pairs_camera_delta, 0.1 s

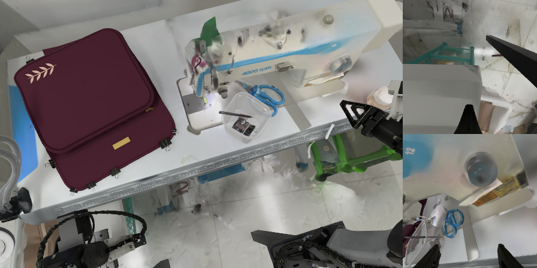R 380 -70 691, -50 -61 62, 75 6 66, 67. L -247 312 734, 1 28 96, 31 91 -27, 0. Camera 751, -1 -31 -95

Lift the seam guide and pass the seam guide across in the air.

R: position x=-19 y=-13 z=-19 rotation rx=+4.5 ry=-2.7 rz=+9.2 grip=+1 | L: position x=+0 y=+0 z=+0 rotation rx=-0.1 ry=+0.0 rz=+0.0
